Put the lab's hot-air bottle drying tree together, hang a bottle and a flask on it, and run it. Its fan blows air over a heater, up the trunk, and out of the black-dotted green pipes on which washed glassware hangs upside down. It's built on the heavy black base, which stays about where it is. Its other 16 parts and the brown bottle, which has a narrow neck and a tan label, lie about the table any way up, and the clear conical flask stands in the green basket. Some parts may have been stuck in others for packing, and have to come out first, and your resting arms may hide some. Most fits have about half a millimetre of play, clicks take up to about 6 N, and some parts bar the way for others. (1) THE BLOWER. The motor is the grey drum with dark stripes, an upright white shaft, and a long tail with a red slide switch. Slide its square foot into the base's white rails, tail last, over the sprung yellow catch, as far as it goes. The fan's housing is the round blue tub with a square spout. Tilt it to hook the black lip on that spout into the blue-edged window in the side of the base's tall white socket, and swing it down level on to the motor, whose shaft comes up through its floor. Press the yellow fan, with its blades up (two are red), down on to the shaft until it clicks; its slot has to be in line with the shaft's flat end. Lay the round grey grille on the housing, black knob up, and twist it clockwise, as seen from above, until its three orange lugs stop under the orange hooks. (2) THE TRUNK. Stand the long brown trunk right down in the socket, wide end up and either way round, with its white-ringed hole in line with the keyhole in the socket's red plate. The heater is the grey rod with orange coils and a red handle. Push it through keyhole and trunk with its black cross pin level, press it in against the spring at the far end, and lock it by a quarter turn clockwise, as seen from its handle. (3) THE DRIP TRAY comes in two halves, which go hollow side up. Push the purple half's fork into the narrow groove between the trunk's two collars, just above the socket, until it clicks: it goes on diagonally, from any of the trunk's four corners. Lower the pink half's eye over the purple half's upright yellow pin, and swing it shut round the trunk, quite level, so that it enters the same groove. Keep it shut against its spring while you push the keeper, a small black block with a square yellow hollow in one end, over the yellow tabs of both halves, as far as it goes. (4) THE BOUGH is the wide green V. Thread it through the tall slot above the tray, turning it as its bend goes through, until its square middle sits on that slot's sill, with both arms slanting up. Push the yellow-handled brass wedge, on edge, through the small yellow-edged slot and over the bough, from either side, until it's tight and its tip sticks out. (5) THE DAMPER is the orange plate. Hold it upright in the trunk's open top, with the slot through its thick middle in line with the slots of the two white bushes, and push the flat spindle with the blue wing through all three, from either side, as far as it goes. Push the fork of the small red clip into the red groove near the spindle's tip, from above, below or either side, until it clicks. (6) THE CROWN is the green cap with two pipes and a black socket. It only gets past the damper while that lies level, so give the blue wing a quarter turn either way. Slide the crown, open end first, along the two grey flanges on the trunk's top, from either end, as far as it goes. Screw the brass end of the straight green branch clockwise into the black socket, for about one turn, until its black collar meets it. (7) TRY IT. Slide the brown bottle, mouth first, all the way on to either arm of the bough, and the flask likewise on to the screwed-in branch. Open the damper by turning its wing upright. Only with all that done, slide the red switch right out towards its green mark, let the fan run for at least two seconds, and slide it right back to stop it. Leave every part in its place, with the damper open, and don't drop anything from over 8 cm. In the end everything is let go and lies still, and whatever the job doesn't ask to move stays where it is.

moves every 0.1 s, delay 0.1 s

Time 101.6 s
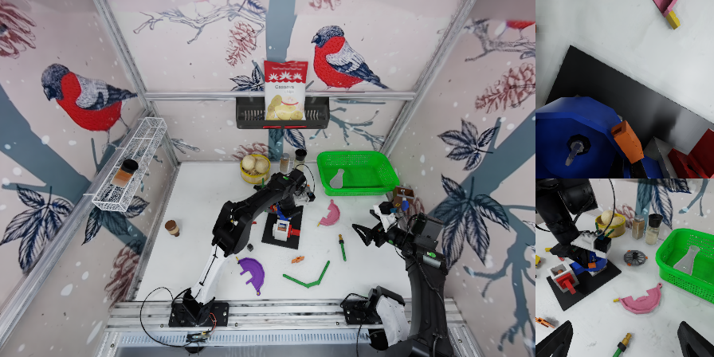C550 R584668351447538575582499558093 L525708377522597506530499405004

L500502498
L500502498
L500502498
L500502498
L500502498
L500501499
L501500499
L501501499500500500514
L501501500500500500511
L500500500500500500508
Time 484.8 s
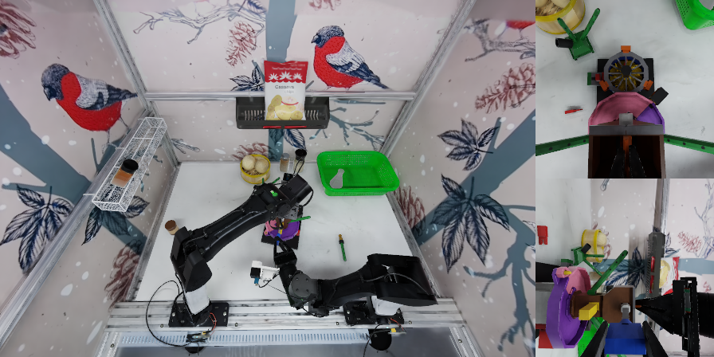C550 R507675334471500596498400499029 L515671362512585551598499478003

R501500496 L499499499
R501500497
R501500497 L500499498
R501500497
R501500497
R501500497
R501500497
R501500497
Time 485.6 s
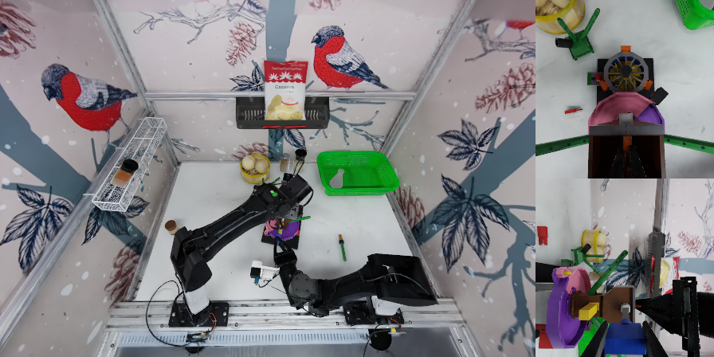C550 R507675334471500596499400500029 L515671362512585551598499478003

R501500498
R501500498
hold
hold
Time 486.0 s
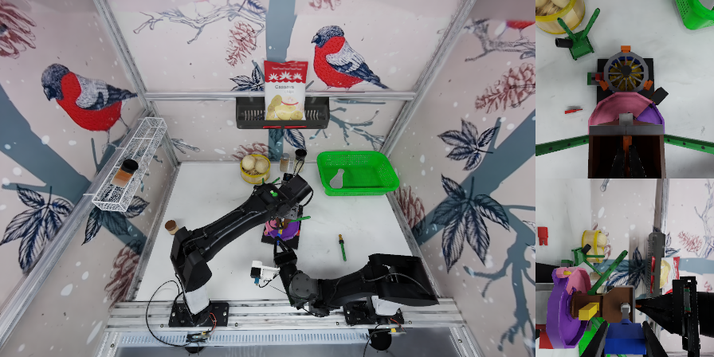C550 R507675334470500595499400500029 L515671362512585552598499478003

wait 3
R501500502
R502500504
R502500505
R501500505
R501500507
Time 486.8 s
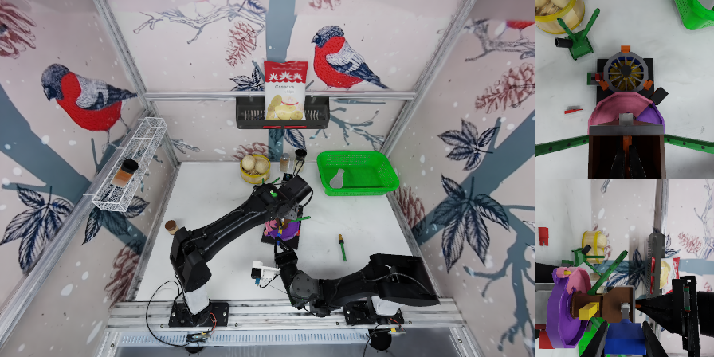C550 R507675334469500595499400500029 L515671362513585552598499478003

R502499509
R502500509
R502500507
R501500505
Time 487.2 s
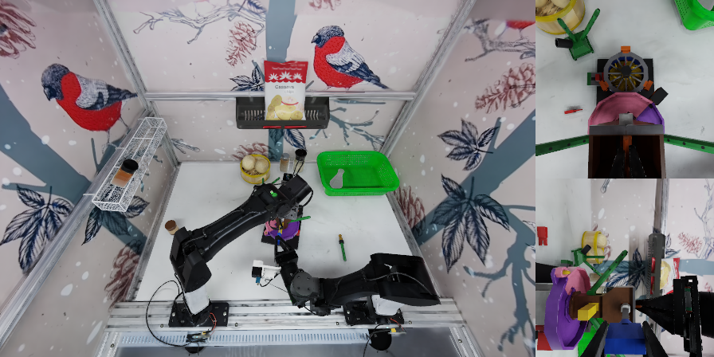C550 R507675334469500595499400500029 L515671362513585552598499478003

R501500505
R501500505
R501500505
R501500504
R500500503
hold
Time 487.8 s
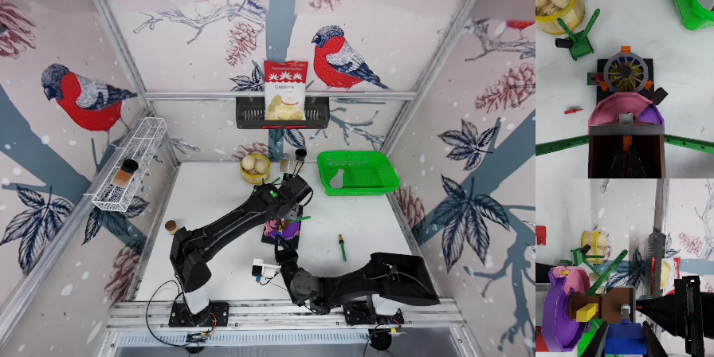C550 R508675336469500595499400500029 L515671362513585552598499478003

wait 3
R501500504
R502500508
R503500511
R503500511
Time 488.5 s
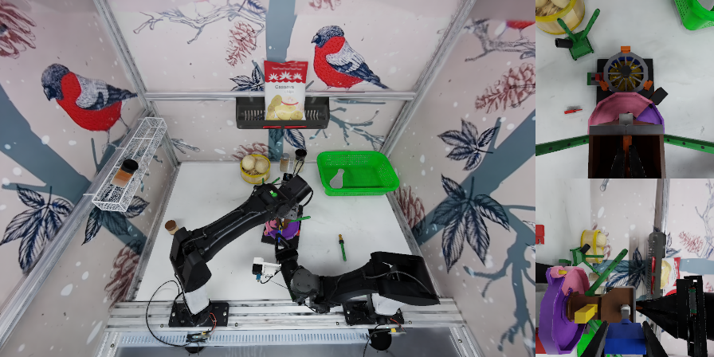C550 R508675338470500595499400500029 L515671362513585552598499478003

R502500506
R502500504
R502500504
R502500505
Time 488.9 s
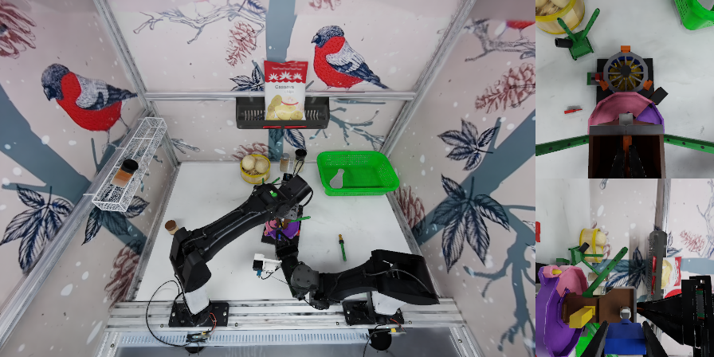C550 R508675340470500595498400500029 L515671362513585552598499478003

R502500506
R503500507
R503500508
R503500507
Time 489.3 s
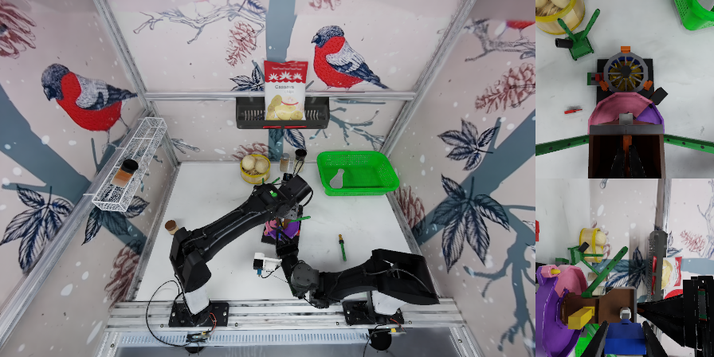C550 R509675341470500595498400500029 L515671362513585552598499478003

R503500506
R503500505
R503500504
R503500504
R503500504
R503500504
R503500504
R503500504
R502500504
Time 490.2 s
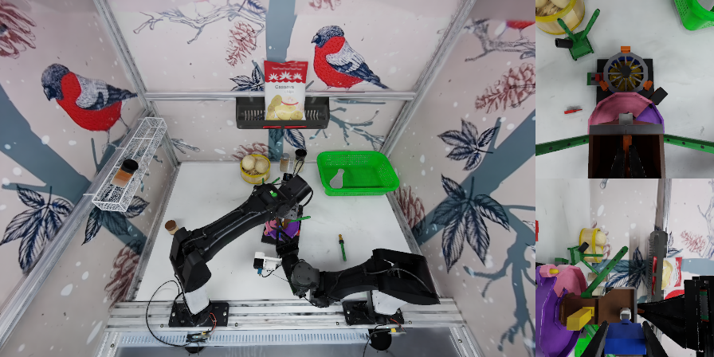C550 R509675341469500595498400500029 L515671362513585552598499478003

R502500504
R502500504
R502500504
R502500502
R501500501500500500490 L500500500
L501500500
R502500501 L501500500
R503500501 L502500500
R503500502 L502500500
R502499502 L502500500
R502499502 L502499500
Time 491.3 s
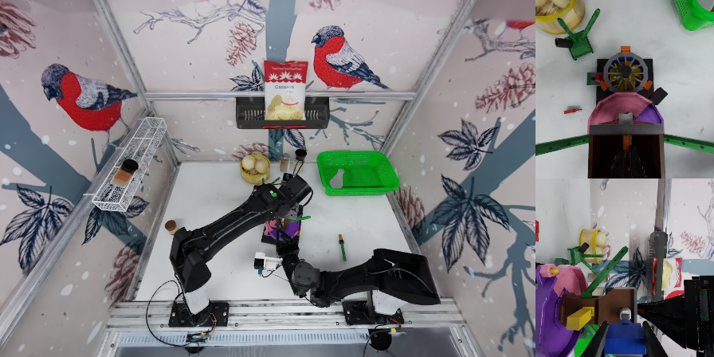C550 R509675341469501595498400500029 L515671362513585552598498478003

R501500502 L501500500
R501501502
R501501503 L500501501
R501501503
R501501503
R501500503 L499500501
R501500503
R501500503
R501500503
R501500503
R501500503
R501500503
R501500503
R501500503
R501500503
R501500503
R501500503
R501500503
R501500503
R501500503
R501500503
R501500503 L500500500500500500514
R501500503 L500500500500500500512
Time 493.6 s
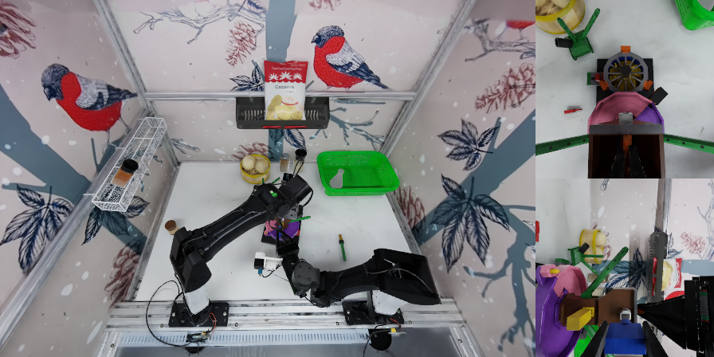C550 R509675341468501595498400500029 L514671362512585551598499478005

R501500503 L500500501500500500509
R501500503 L507495507504499496500
R501500503 L507495507504499496500
R501500503 L507495507504499496500
R501500501 L506490504504499496500
R500500500 L504485500503499496500
L503477495503499497500
L502471492503499496500
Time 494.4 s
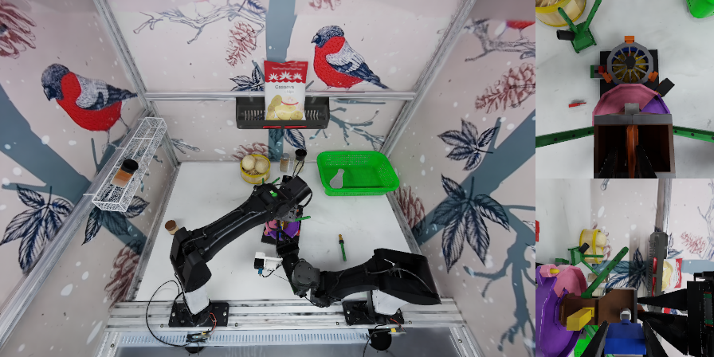C550 R509675341468501595498400500029 L512671359509587548597502477015

R499500500 L501469492504498496500
L500473494504497496500
R498500501 L500478498504497496500
R497499501 L501481502505497495500
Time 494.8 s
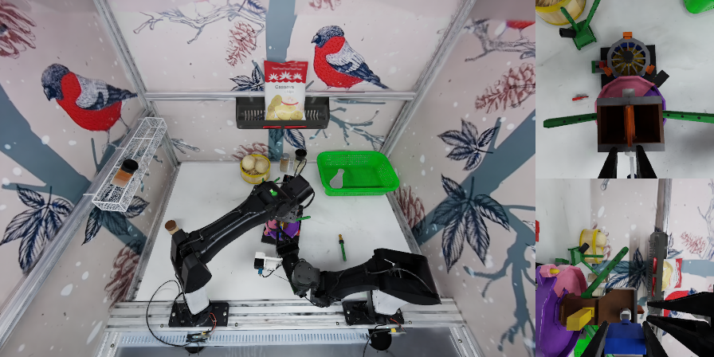C550 R509675341468501595498400500029 L512667356509588547597503476015

R497499502 L502484504505497495500
R497499502 L503484505506497494500
R497498501 L504484506506497494500
R498498501 L505484506506497494500
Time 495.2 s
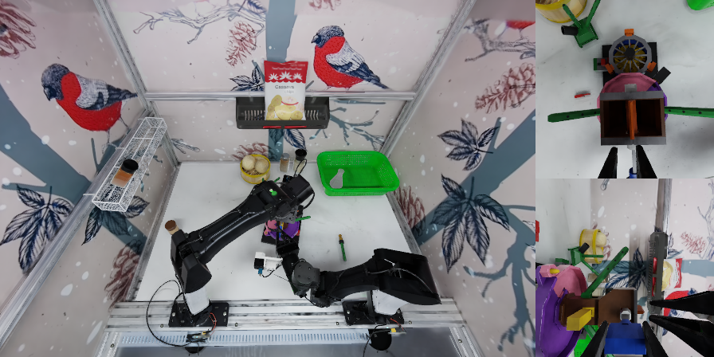C550 R509675341468501595498400500029 L511667355508588546597504476015

R500498501 L505485506506498494500
R501497501 L505487505505498494500
R501498501 L504491504503499496500
R502499500 L503496502
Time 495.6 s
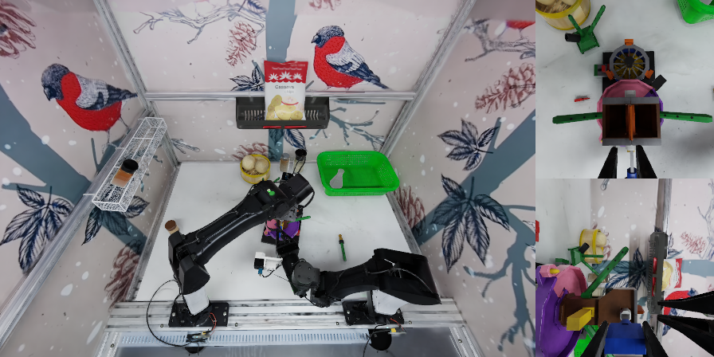C550 R509675341468501595498400500029 L512663356511586551598500478015

R503499500 L502500501
R504500500 L501503500
R503501500 L501504500
R502502500 L500504500
R501502501 L500504500
R500503501 L500504500
R500502501 L501504500
R500501502 L500503500
R500500502 L500503500
R501500502 L500503500
R501500502 L500503500
R501500502 L500503500
R501500502 L500503500
R501500502 L500503500
R501500502 L500503500
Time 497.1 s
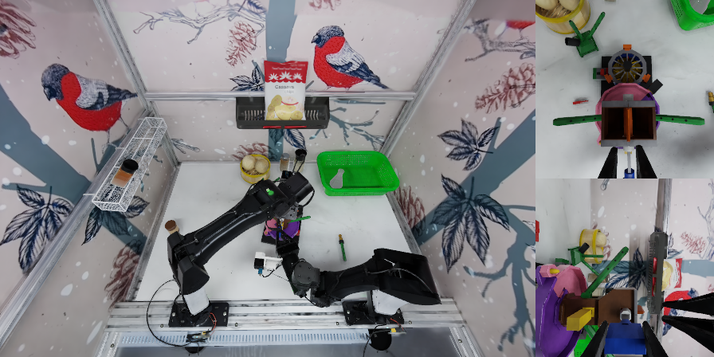C550 R509675341468501595498400500029 L513662357512585551598499479015

R501500502
R501500502
R501500502
R501500502
R501500502
R501500502
R501500502
R501500502
R501500502
R501500502
R501500502
R501500503
R501500504
R502500505501500500490
R502500506
